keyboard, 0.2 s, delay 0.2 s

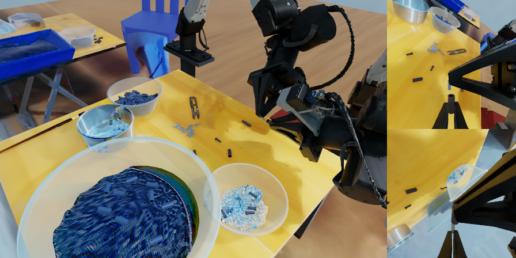R 141 301 414, -40 51 -76, 47 -60 -65, 2. L 172 322 395, -69 35 63, 46 -46 76, 8. Camera 413, 0 65 76, 100 -1 0

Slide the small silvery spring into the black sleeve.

R> x2 L> x8
